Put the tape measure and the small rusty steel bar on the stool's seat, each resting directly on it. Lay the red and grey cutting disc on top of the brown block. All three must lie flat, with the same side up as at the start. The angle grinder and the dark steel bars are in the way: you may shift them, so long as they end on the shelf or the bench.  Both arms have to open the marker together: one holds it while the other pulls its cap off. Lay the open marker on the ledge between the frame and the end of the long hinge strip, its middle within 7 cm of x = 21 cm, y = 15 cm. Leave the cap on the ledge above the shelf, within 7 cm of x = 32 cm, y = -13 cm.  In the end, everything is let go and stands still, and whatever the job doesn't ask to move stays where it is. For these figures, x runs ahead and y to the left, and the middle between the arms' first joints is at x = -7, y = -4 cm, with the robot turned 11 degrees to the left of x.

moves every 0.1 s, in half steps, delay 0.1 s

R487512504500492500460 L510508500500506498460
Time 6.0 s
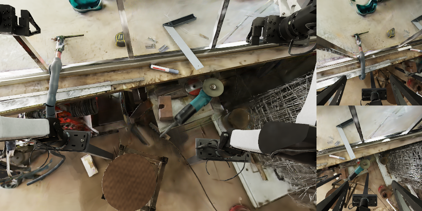C568 R581601342502587549600500496095 L401599351504588548600500491095

R475522505498484500460 L522518500501514496460
R453540510498472498462 L541532500501526492466
R436544514501462496483 L559534501506536489486
R446532514505466497491 L555520502508532487493
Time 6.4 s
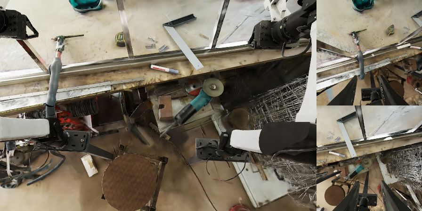C568 R576608342498590543600500506039 L404606350510589544599497484043

R446526516507464497500 L558518505511536486500
R443530520509462498500 L562520508511538486500
R444526516508464500500 L558520505510536488500
R440530517506462499500 L562522504511538486500
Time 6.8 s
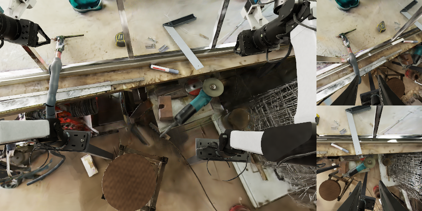C568 R567616344491591541597499523039 L411612350521588542595492469043

R439532521508460500500 L564522504511540484500
R444528518506464501500 L558518503511536486500
R442536518504462501500 L562520504511538486500
R437540521504458501500 L566522504511540484500
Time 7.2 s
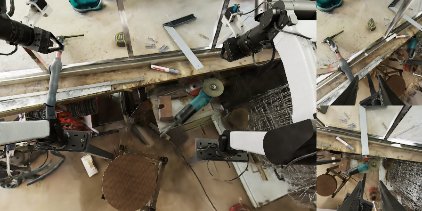C568 R560621345485591540592498539039 L418617350532586539588487455043

R441540520502462500500 L558520503509536485500
R437546519500460502500 L562522504509538483500
R435546520502458500500 L566526504509542483500
R442540518502464502500 L558528503507536483500
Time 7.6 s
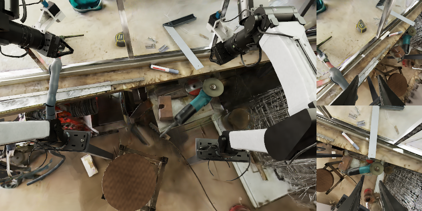C568 R551629347479591535583498555039 L426622350543583535579484441043

R438544517502462502500 L560530503505538483500
R435546518502460502500 L565530502508540481500
R440540515502462502500 L561524501507536483500
R438548517500460502500 L563528500505538483500
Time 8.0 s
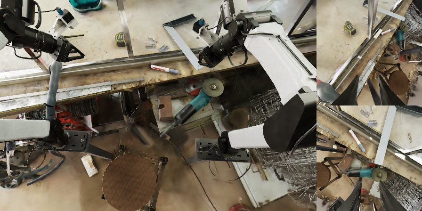C568 R543636350474592529572498569039 L434629350553580527567480428043

R437552519502460502500 L563526502508540481500
R442548518502462502500 L559524499505536483500
R441556520502462502500 L560528497505536483500
R442556528504460503500 L562526495506538481500
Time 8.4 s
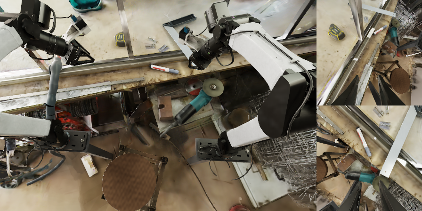C568 R535644352471593524559498580039 L440635351561577519554477419043

R444556526504462503500 L560526495506536481500
R446558528504462503500 L556526494503536482500
R452550530506464503500 L552520494503532482500
R456544530507468503500 L548516493503530482500
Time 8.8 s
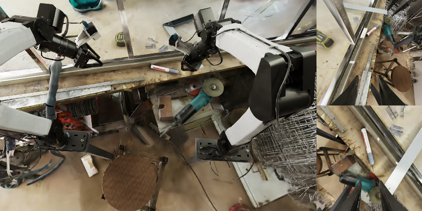C568 R529655356468593518545498589039 L447641351567574509539476411043

R460534529507472503500 L542510494503526484500
R464518528509476506500 L534506492503522486500
R467510524507480505500 L530504491502518488500
R470506521507482507500 L526500491500516488500
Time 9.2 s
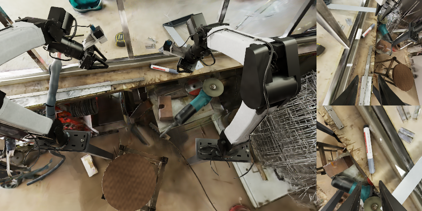C568 R526661359468593516536496593039 L451644351569572504530476408043

R470508517505484507500 L526498493500514488500
R473508513503484505500 L522500492498512489500
R473508513503486505500 L522498492498512489500
R473508513503486505500 L522498492498512489500
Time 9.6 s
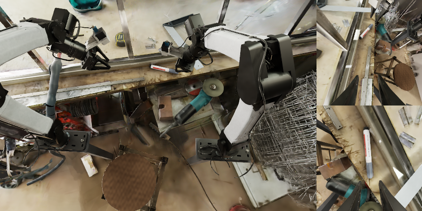C568 R524663361467593516531495595039 L453645351571571502527476407043

R473508513503486505500 L524498492498512489500
R478504510501488504500 L522494492498510489500
R480498507501492506500 L518490493500508490500
R483494505501494506500 L516488493500508490500
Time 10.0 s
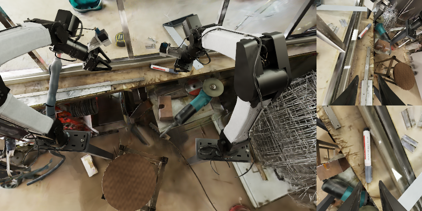C568 R523665362466593516529494596039 L454646351571570500524476406043

R483494503501494506500 L514488492498506491500
R484494501499494506500 L514488492498506491500
R484494501499494506500 L514490492498506491500
R486496501499494504500 L511490494497504493500
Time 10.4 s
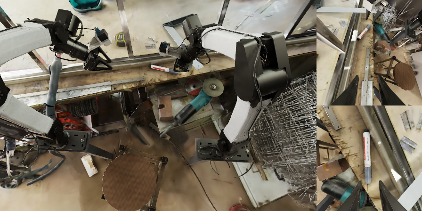C568 R522664363465592516528493596039 L455646351573569500522476406043

R491500496 L507492495497504495500
R497504495 L504494499
R501502496 L502496500
R503502496
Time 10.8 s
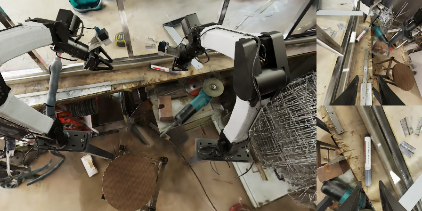C568 R520664363463592516526494596039 L456645351574567498520475405043

hold
hold
hold
hold
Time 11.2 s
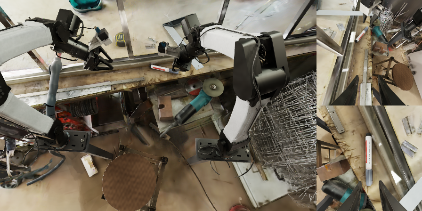C568 R520665363463592515525495597039 L456645351574567497520474405043

R498504502
R496510501
R496514501
R494518501500498500500
R494520501
R494520501
R494520499
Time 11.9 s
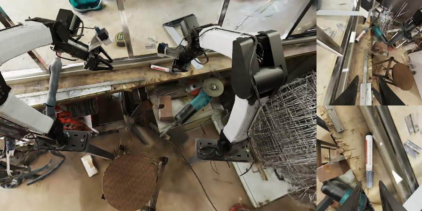C568 R520667363463592514525495597039 L456645351574567497520474405043

R496524499
R496524497
R499530494
R500532492
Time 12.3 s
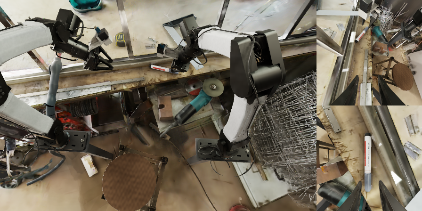C568 R519668364463592515525494597039 L456645351574567497520474405043

R500530492
R500528492
R500528492
R500528492
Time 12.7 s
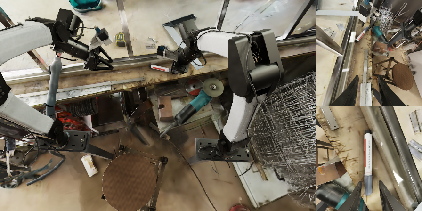C568 R519671364463592515525494597039 L456645351574567497520474405043

R501530492
R501532492
R500528492
R501524492
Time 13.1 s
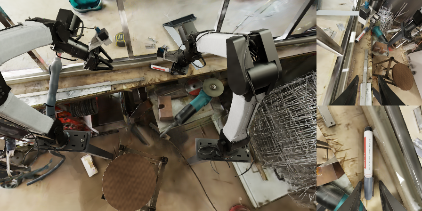C568 R519674363463592514525495597039 L456645351574567497520474405043

R501516492
R501516492
R502516490
R502516490
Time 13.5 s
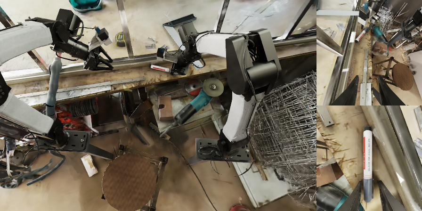C568 R519674364463591515525494597039 L456645351574567497520474405043

R500500500500500500500
R500500500
R502498500
hold
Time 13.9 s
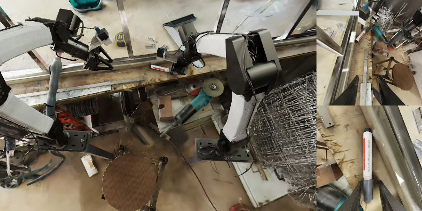C568 R519674364462591516525494597039 L456645351574567497520474405043

R502498500500500500462
R502498498500500500462
R502498500500500500482
R502498500500500500482
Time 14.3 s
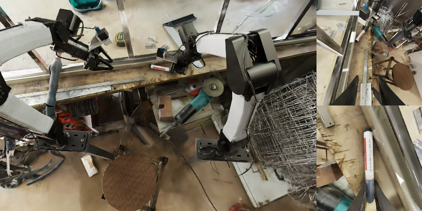C568 R519674364462591515524494597019 L456645351574567497520474405043

R500498500500500500482
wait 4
R496474499 L504502501
R490450498502498498490 L510504502
R474444497514486499490 L519506506
R457438500531476500490 L527508509
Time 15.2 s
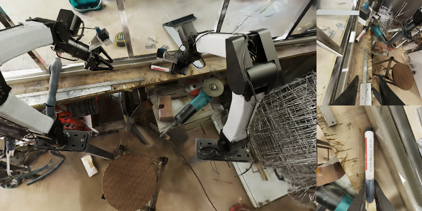C568 R518673362463592513523496597019 L457645350574567497519474405043

R447444502543468500490 L534510515
R448456506547466501490 L537510519
R451468511549466501490 L541508522
R456470518549468501490 L539508522504496499500
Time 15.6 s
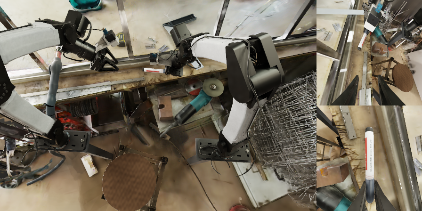C568 R510670359460590518505482598019 L462647351573568495518473405043

R463466524542474502490 L531504520504494499500
R464458528542478504490 L523502519504494499500
R468456529540482503490 L517502517
R472460521536484503490 L515504515
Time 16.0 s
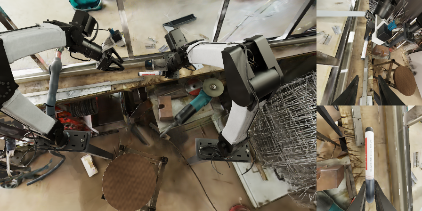C568 R505670358457587525492470595019 L467648353574568496519474405043

R472462519532484504490 L514504513
R478462522530488504490 L512500512
R478462520530490504490 L514498513
R476462520530488504490 L516500513
